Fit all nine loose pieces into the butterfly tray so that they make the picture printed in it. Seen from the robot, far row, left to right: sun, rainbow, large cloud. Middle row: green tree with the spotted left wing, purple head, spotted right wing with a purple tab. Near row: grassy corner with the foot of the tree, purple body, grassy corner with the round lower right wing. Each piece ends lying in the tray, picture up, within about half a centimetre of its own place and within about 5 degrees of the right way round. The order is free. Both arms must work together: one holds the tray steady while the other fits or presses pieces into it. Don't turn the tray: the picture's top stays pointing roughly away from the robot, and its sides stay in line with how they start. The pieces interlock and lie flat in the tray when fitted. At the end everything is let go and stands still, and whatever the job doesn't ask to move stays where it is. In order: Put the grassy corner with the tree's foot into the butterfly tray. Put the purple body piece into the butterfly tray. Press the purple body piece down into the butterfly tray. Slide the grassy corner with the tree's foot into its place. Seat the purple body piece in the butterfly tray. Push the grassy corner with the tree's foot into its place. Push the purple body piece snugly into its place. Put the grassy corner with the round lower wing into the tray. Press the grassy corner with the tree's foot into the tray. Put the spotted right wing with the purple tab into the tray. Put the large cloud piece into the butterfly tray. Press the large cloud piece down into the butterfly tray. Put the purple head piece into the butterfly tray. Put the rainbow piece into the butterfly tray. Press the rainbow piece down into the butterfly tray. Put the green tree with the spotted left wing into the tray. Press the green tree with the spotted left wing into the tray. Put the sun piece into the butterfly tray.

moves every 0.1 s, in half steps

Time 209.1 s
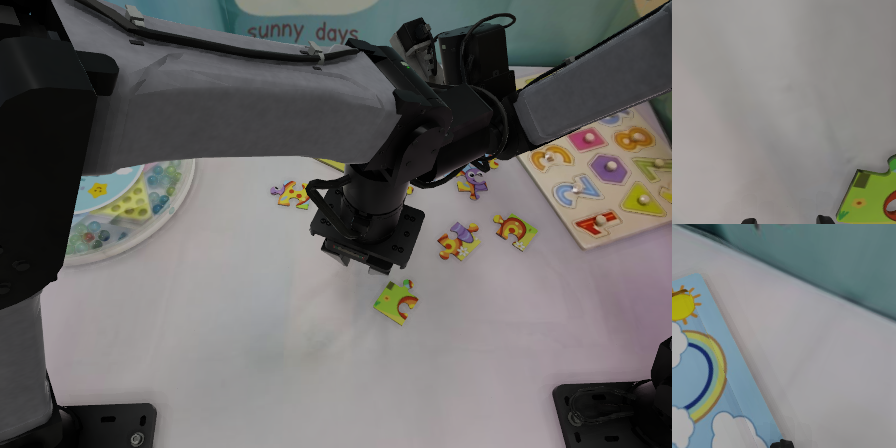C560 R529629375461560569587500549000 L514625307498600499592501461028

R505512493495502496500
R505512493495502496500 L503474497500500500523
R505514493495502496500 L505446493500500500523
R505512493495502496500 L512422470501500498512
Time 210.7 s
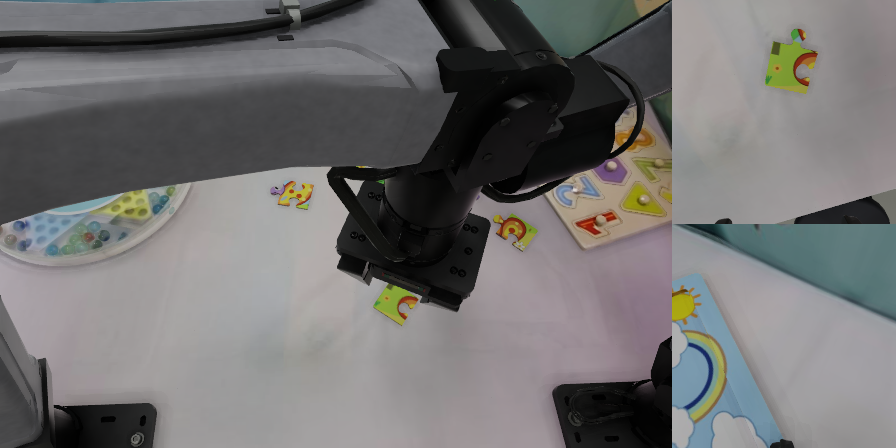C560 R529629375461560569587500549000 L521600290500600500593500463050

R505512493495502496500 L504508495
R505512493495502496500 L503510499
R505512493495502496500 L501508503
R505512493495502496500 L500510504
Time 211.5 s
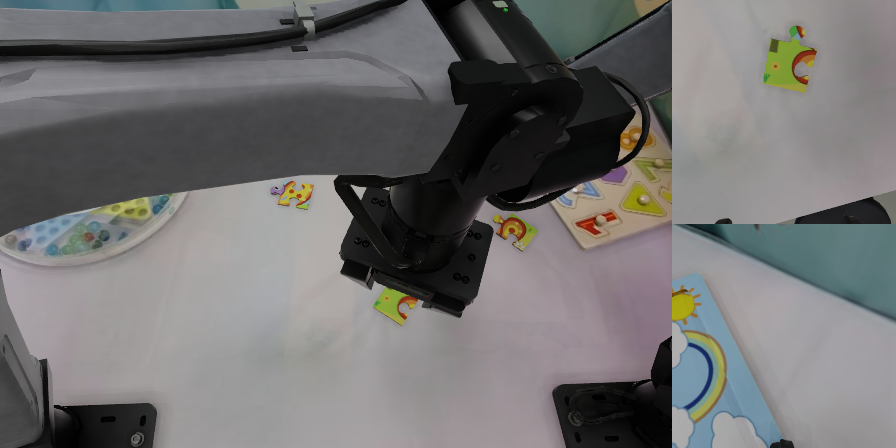C560 R529629375461560569587500549000 L521601289499600501593501463050

R505514493495502496500
R505512493495502496500
R505514493495502496500 L504522510501508498500
R505514493495502496500 L508544518501514498500
R505512493495502496500 L512570529501522498500
R505512493495502496500 L516588535501528498500
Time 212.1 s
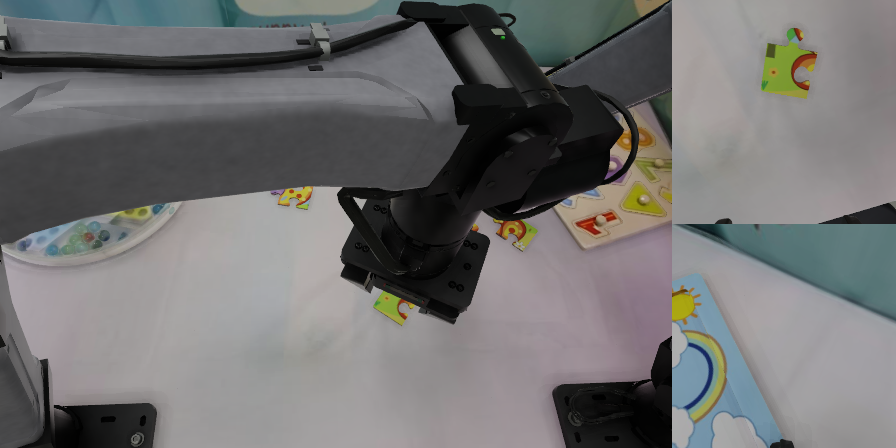C560 R529629375461560569587500549000 L521606290498600500590502457050

R505512493495502496500 L518586535500526496500
R505514493495502496500 L519574534501524492500
R505514493495502496500 L517562522502522490500
R505514493495502496500 L515556515502522490500
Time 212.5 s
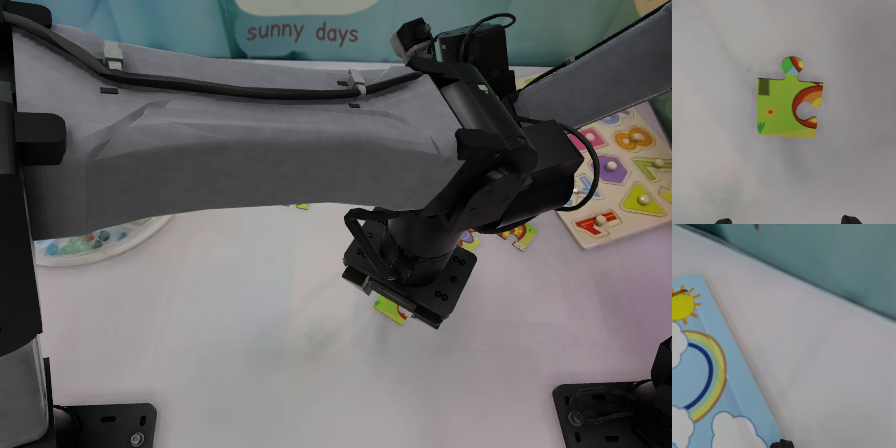C560 R529629375461560569587500549000 L522617293497600500585502448050

R505512493495502496500 L512542513501516492500
R505512493495502496500 L510540513500512494500
R505512493495502496500 L508538512500508494500
R505514493495502496500 L504540510500506496500
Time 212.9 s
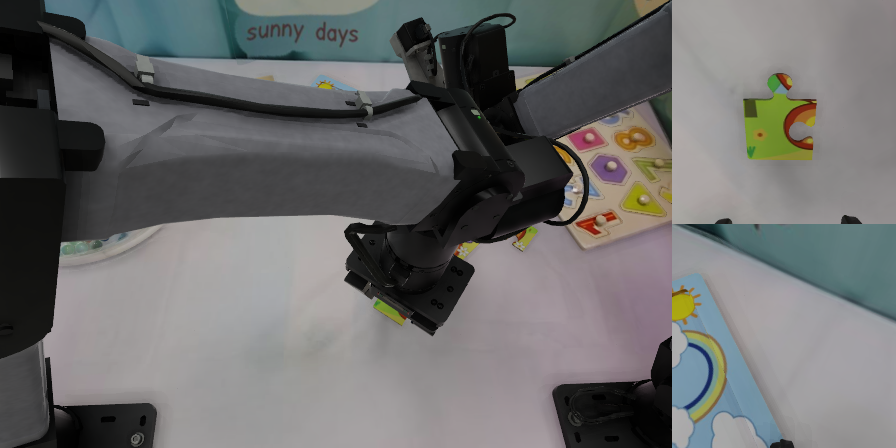C560 R529629375461560569587500549000 L523621293499600501582501443050

R505512493495502496500 L503534510500506496500
R505512493495502496500 L503530510
R505514493495502496500 L503528510
R505512493495502496500 L501530509
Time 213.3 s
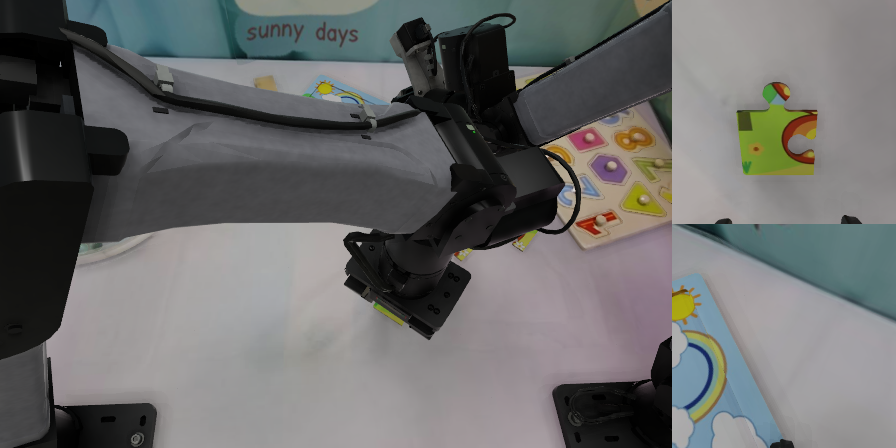C560 R529629375461560569587500549000 L523624293500600501582501442050

R505512493495502496500 L501532509
R505512493495502496500 L499532508
R505512493495502496500 L499526508
R505512493495502496500 L499520508
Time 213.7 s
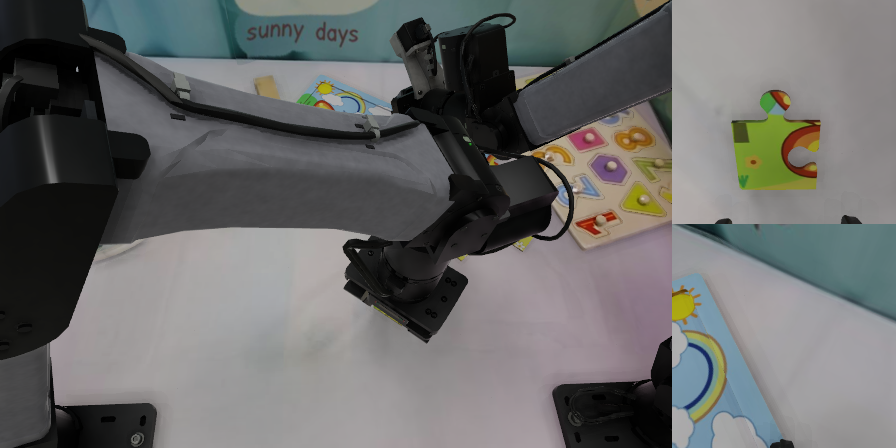C560 R529629375461560569587500549000 L523627293500600501581501442050

R505512493495502496500 L499516508
R505512493495502496500 L499514508
R505512493495502496500 L497516507
R505514493495502496500 L498512506
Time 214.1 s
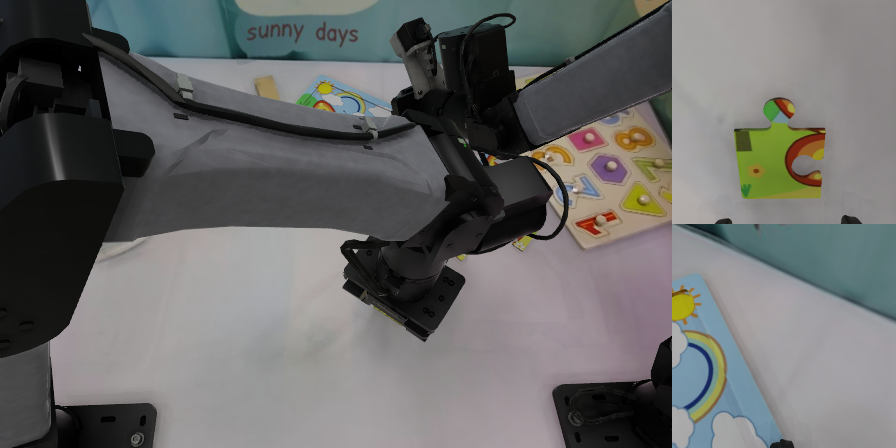C560 R529629375461560569587500549000 L523628294500600501581501442050

R505514493495502496500 L501508503
R505512493495502496500 L503502499
R505512493495502496500
R505512493495502496500
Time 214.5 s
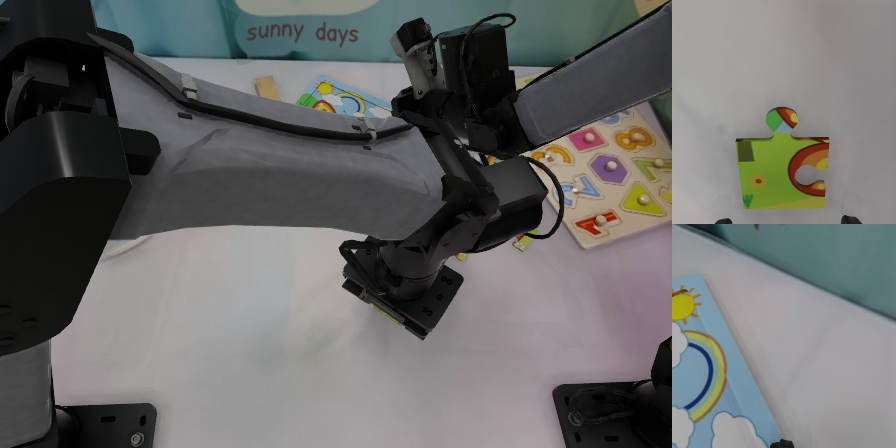C560 R529629375461560569587500549000 L523629294501600502581500441050

R505512493495502496500
R505512493495502496500
R505514493495502496500
R505514493495502496500 L499506497
R505512493495502496500 L499512497499498502500
R505514493495502496500 L499516497
R505512493495502496500 L503514499
R505512493495502496500 L503514499
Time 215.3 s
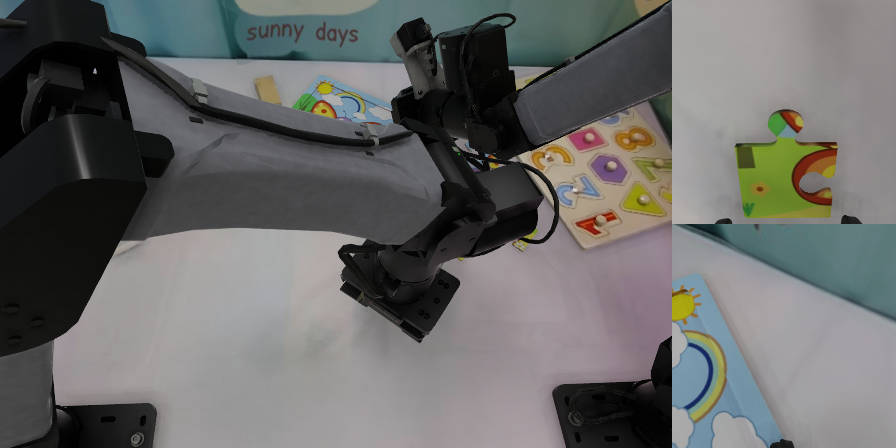C560 R529629375461560569587500549000 L523631294500600501581501441050

R505514493495502496500 L503516499
R505512493495502496500 L503514499
R505512493495502496500 L503512499
R505514493495502496500 L503506499
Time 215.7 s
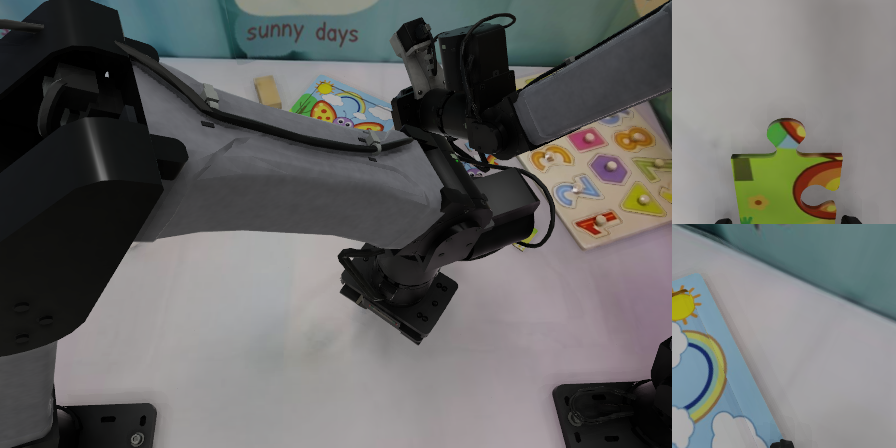C560 R529629375461560569587500549000 L523632294500600501581501441050

R505512493495502496500 L503504499
R505512493495502496500 L503504499
R505512493495502496500 L503504499
R505512493495502496500 L503504499
R505512493495502496500 L503504499
R505514493495502496500 L503504499
R505512493495502496500 L503504499
R505512493495502496500 L503504499
R505512493495502496500 L503504499
R505514493495502496500 L503504499
R505512493495502496500
R505512493495502496500 L501504498500498500495
R505512493495502496500 L501504498500498500495
R505512493495502496500 L499502497500498500494
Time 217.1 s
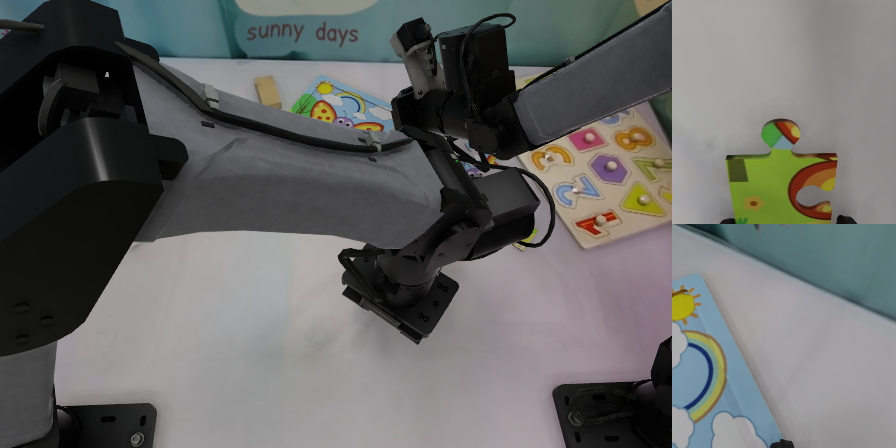C560 R529629375461560569587500549000 L523632294500600500581500441046

R505514493495502496500 L498502499500498500494
R505514493495502496500 L496502498499498502494
R505514493495502496500 L496502498499498502494
R505512493495502496500 L496502498499500502494
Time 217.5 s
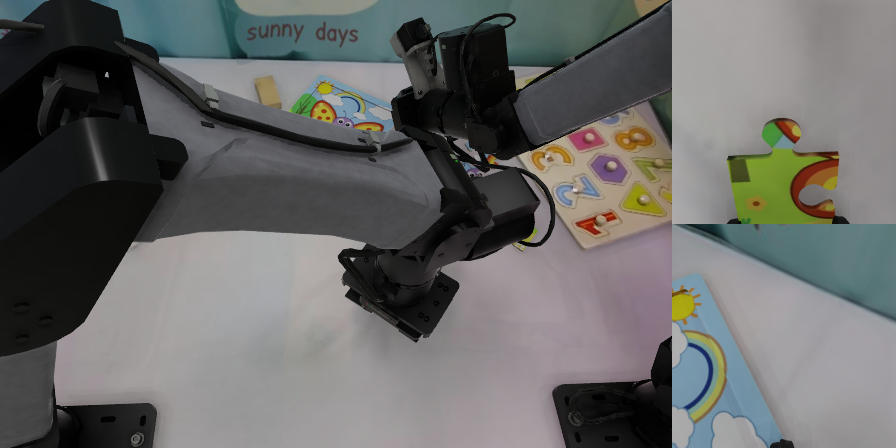C560 R529629375461560569587500549000 L523632294501600500582500442040

R505512493495502496500 L498502499499500502495
R505512493495502496500 L498502499500500500495
R505512493495502496500 L498478499500500500507
R505512493495502496500 L499454502
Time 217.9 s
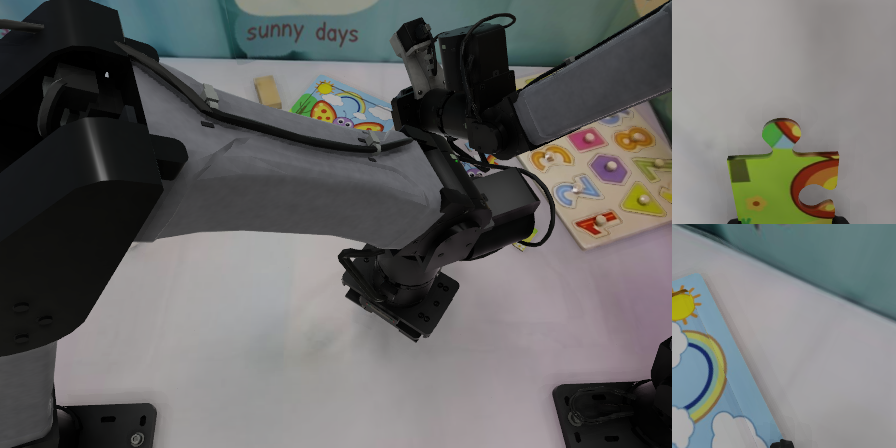C560 R529629375461560569587500549000 L523632294501600500582500442040

R505514493495502496500 L487426527502498501500
R505512493495502496500 L476396553
R505514493495502496500 L468404578
R505512493495502496500 L458422587503500497500
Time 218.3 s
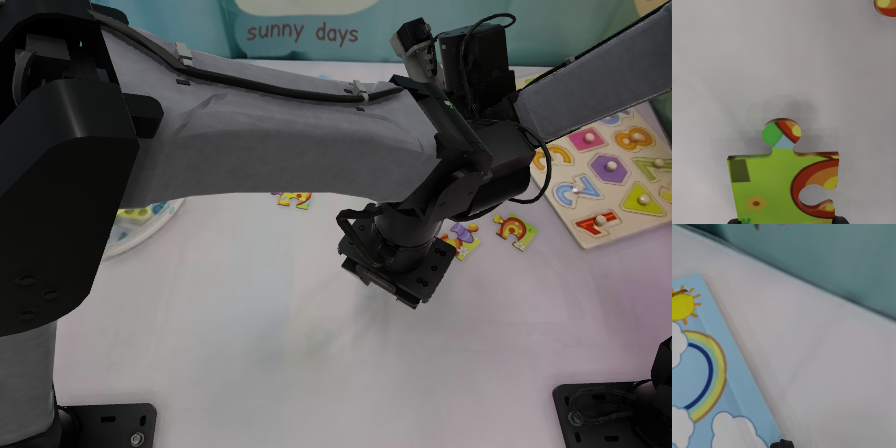C560 R529629375461560569587500549000 L521627302499600500584500446040

R505512493495502496500 L452442582
R505512493495502496500 L467446554503508499500
R505512493495502496500 L475446557504510495500
R505512493495502496500 L475450566504510495500
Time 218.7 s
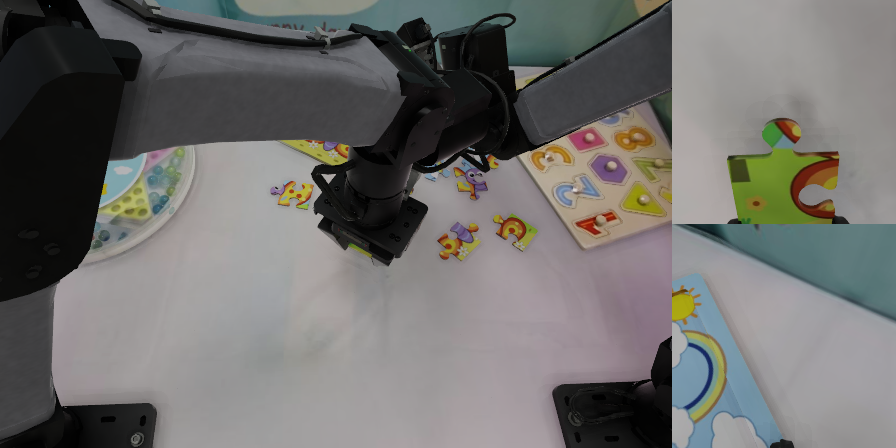C560 R529629375461560569587500549000 L515625312499600499585501447040

R505512493495502496500 L465454581504508495500
R505512493495502496500 L472460564503506497500
R505514493495502496500 L471468560503508499500
R505514493495502496500 L471476560501510503500
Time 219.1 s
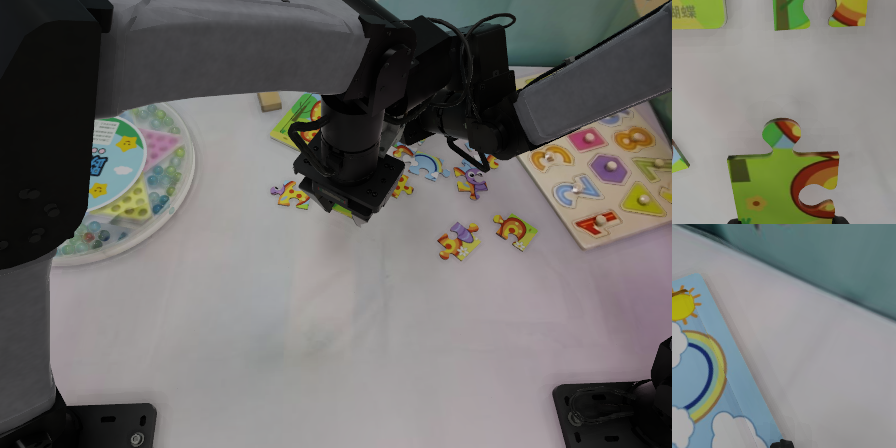C560 R529629375461560569587500549000 L510623323501600501585500448040

R505512493495502496500 L465476574501508503500
R505512493495502496500 L471474561502506501500
R505514493495502496500 L466472562502506501500
R505512493495502496500 L466472562501508503500
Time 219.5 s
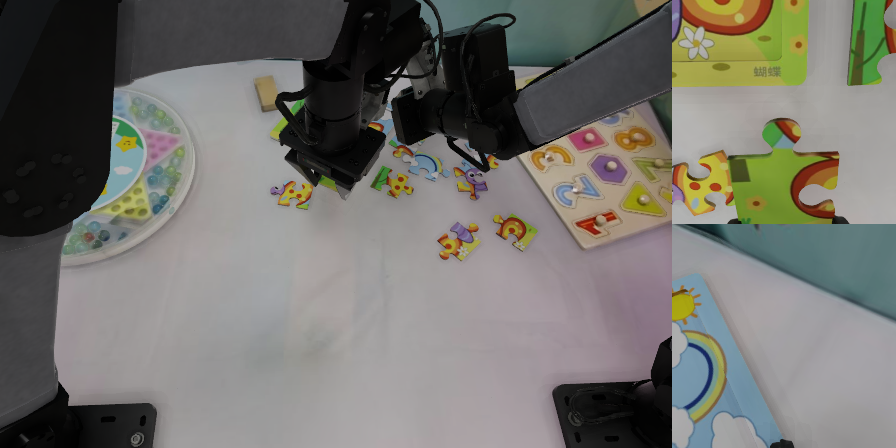C560 R529629375461560569587500549000 L506623334501600501586500449040

R505512493495502496500 L465474576502508501500
R505512493495502496500 L467474560500508500500
R505512493495502496500 L464474557499508502500
R505514493495502496500 L466474557499508502500
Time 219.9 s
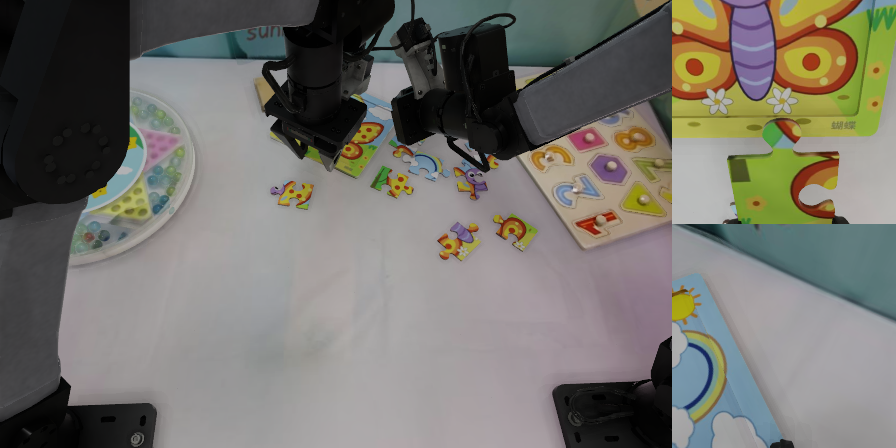C560 R529629375461560569587500549000 L501623345501600502586500449040

R505512493495502496500 L465474570501508503500
R505512493495502496500 L467476554499506502500
R505512493495502496500 L467484543499506502500
R505512493495502496500 L472490532499508502500
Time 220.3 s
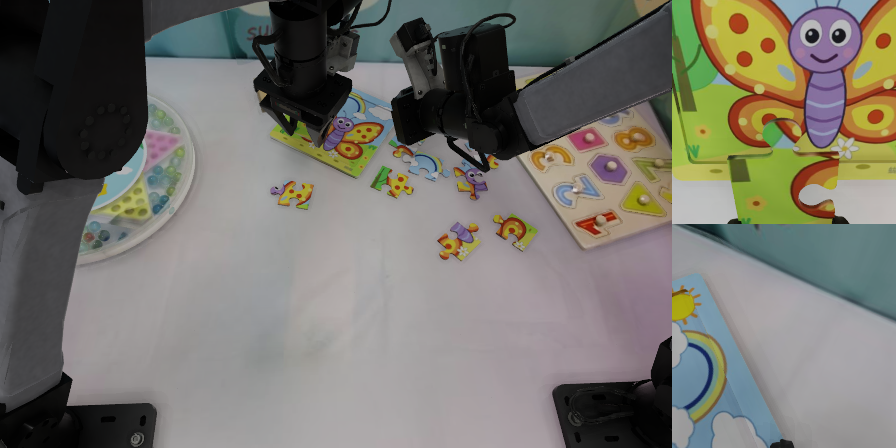C560 R529629375461560569587500549000 L497624354501600502586500449040

R505514493495502496500 L476494533499508502500
R505512493495502496500 L477492534499506502500
R505512493495502496500 L483486526500506500500
R505512493495502496500 L487486516502506501500
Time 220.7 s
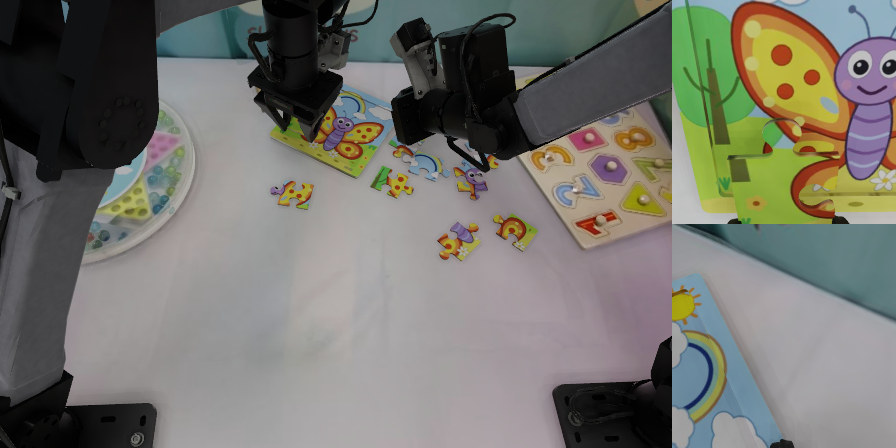C560 R529629375461560569587500549000 L495627359501600501586500449040

R505512493495502496500 L491488507502506501500
R505512493495502496500 L493492508502506501500
R505512493495502496500 L491498507
R505514493495502496500 L490504509
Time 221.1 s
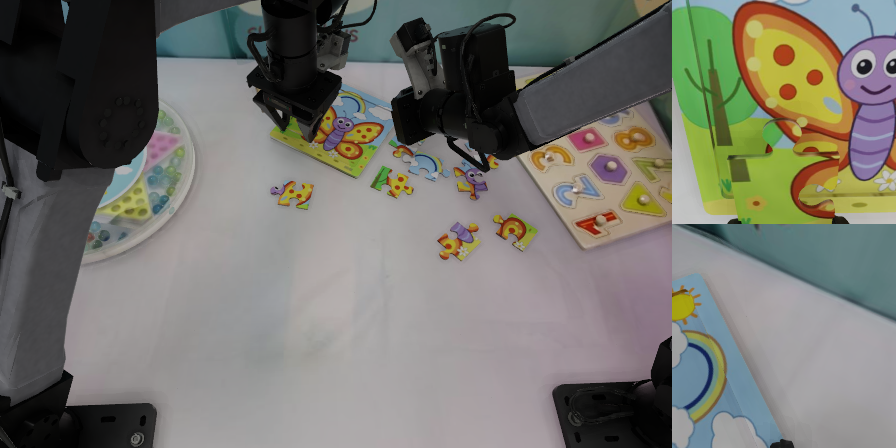C560 R529629375461560569587500549000 L494627359501600501586500448040

R505512493495502496500 L490508509
R505512493495502496500 L492504510
R505514493495502496500 L492498510
R505512493495502496500 L494494510
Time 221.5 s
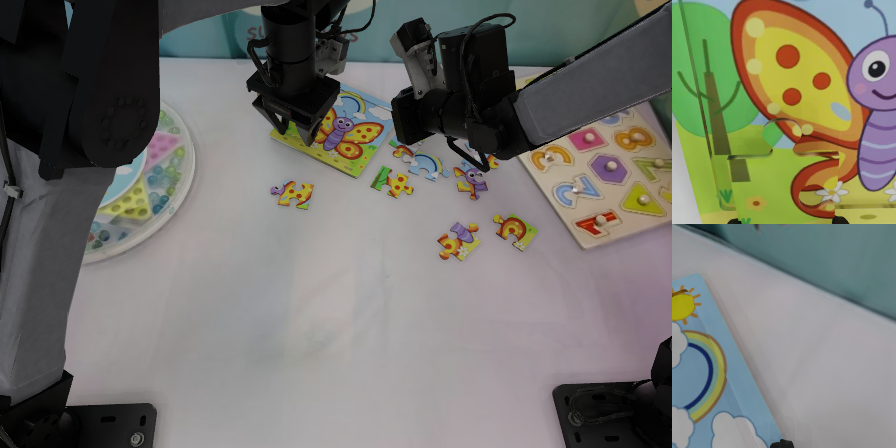C560 R529629375461560569587500549000 L494629359500600501586500448040

R505514493495502496500 L494492510
R505514493495502496500 L493492508
R505512493495502496500 L493492508
R505512493495502496500 L493492508
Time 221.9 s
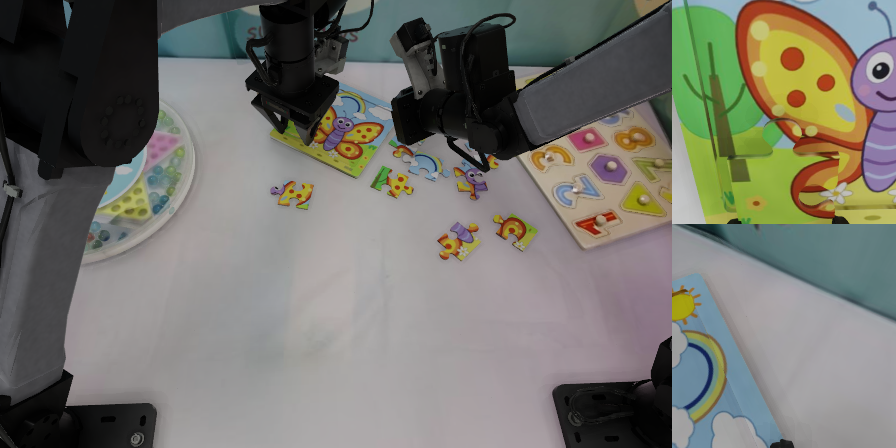C560 R529629375461560569587500549000 L493629359500600501585500448040

R505512493495502496500 L496492505
R505514493495502496500 L498492504
R505514493495502496500 L501492503
R505512493495502496500 L501492503
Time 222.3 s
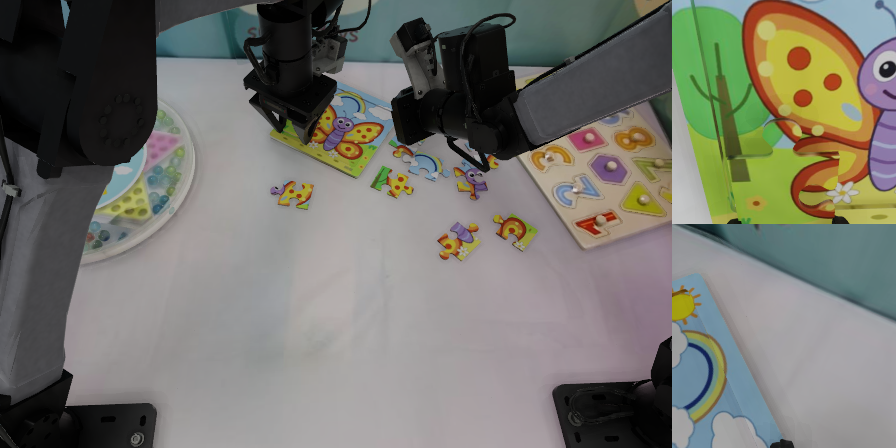C560 R529629375461560569587500549000 L493629360500600501585500447040

R505512493495502496500 L501492503
R505514493495502496500 L501492503
R505512493495502496500 L501492503
R505512493495502496500 L501492503
R505514493495502496500 L502494501
R505512493495502496500 L502494501
R505512493495502496500 L502494501
R505512493495502496500 L499498502
R505514493495502496500 L498504504
R505512493495502496500 L497506503
R505514493495502496500 L496512505
R505512493495502496500 L496518505
R505512493495502496500 L494518504
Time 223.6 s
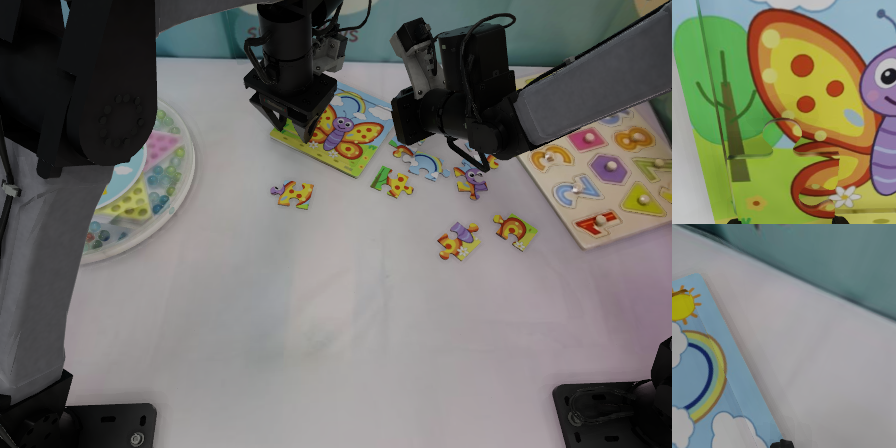C560 R529629375461560569587500549000 L493629360501600502585501447040

R505514493495502496500 L493518501
R505512493495502496500 L493516497
R505512493495502496500 L493516495
R505512493495502496500 L491518494
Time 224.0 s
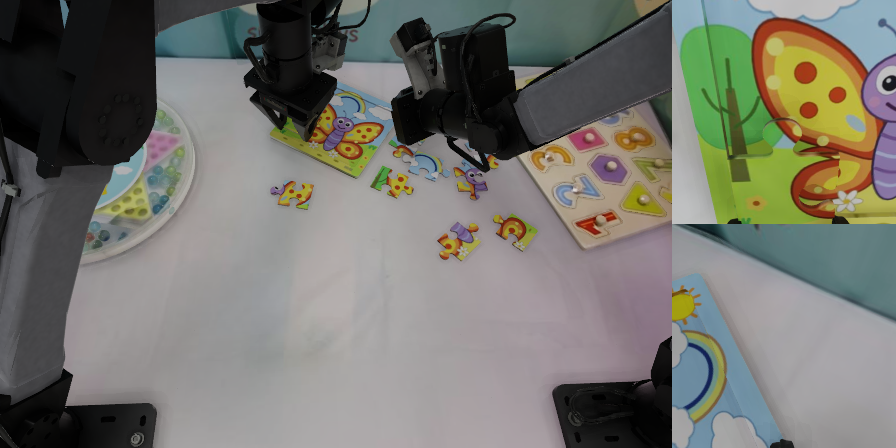C560 R529629375461560569587500549000 L493629361501600503585501447040

R505514493495502496500 L491518494
R505514493495502496500 L493514495
R505512493495502496500 L498506499
R505512493495502496500
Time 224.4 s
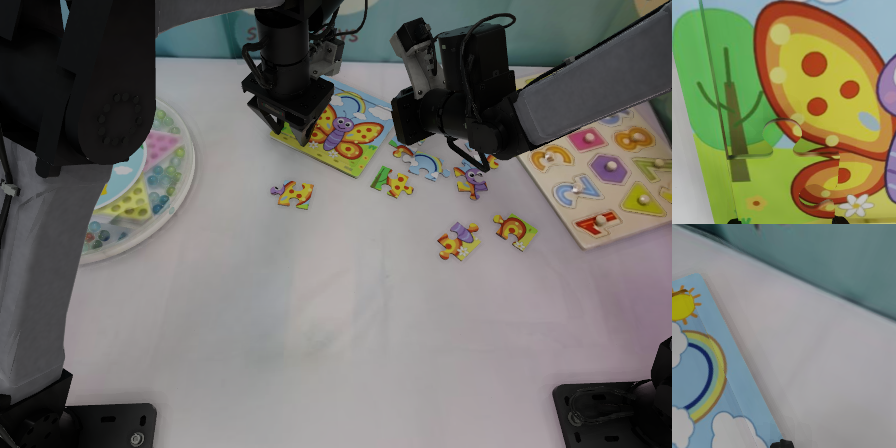C560 R529629375461560569587500549000 L492631360500600502585501447040

R505512493495502496500
R505512493495502496500
R505514493495502496500
R505512493495502496500
R505512493495502496500
R505512493495502496500
R505512493495502496500
R505512493495502496500 L499502497497500501514
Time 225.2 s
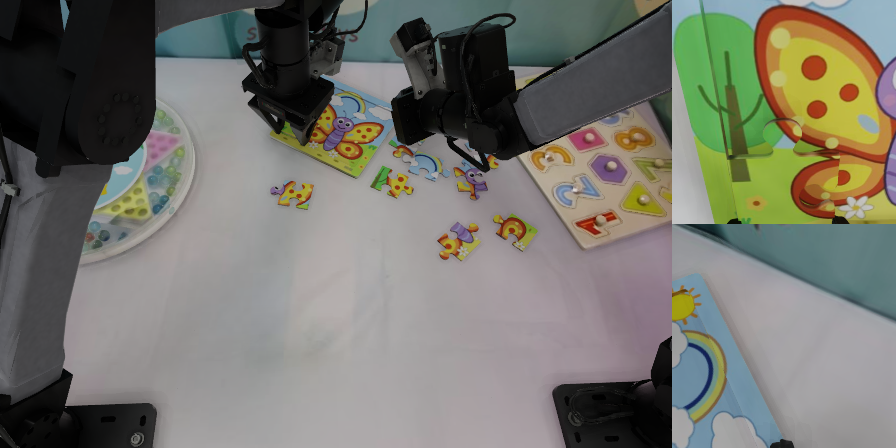C560 R529629375461560569587500549000 L492631361501600502585501447042

R505512493495502496500 L499502497497500501514
R505512493495502496500 L498502499497500501509
R505512493495502496500
R505514493495502496500
R505514493495502496500
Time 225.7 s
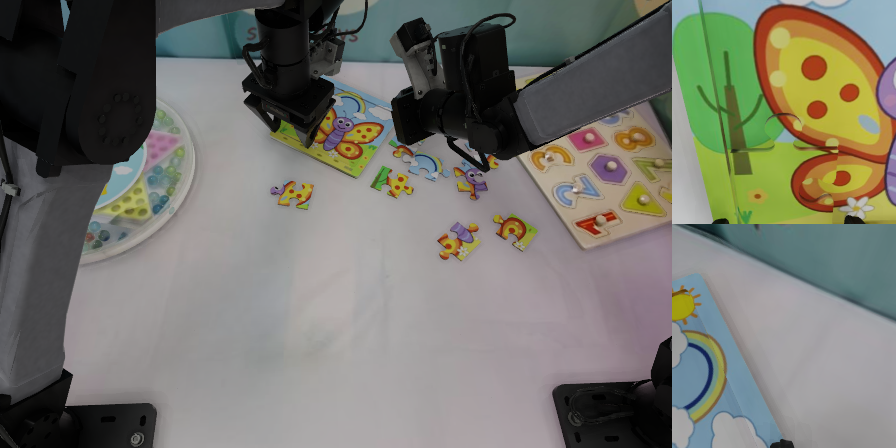C560 R529629375461560569587500549000 L492631360500600502585501447053

R505514493495502496500 L500484500
R505512493495502496500 L500466500
R505514493495502496500 L507466514
R505512493495502496500 L515472528
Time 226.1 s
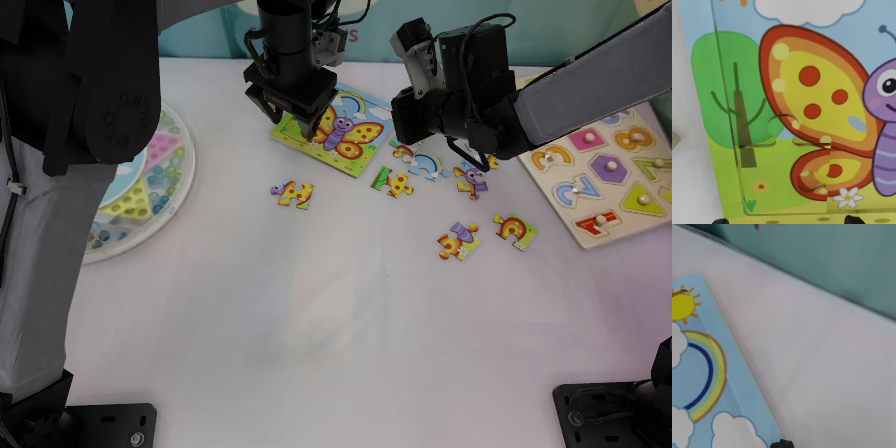C560 R529629375461560569587500549000 L494627363501600503585501447053

R505512493495502496500 L511486522497500501460
R505514493495502496500 L501500503495500502460
R505512493495502496500 L491500485492500503466
R505512493495502496500 L494494489495500502486
